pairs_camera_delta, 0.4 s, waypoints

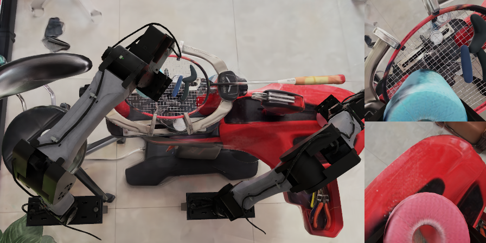R 503 -22 1062, 33 -8 94, 64 75 -16, 78. L -88 -112 857, 8 -4 100, 82 58 -4, 75. Camera 1932, 11 -26 -96

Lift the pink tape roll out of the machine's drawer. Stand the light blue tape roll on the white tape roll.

R: position x=-36 y=+20 z=-77 rotation rx=+6.0 ry=-6.1 rz=-2.5 grip=-15 | L: position x=-51 y=+16 z=-49 rotation rx=+0.0 ry=+0.4 rz=-0.2 grip=-13
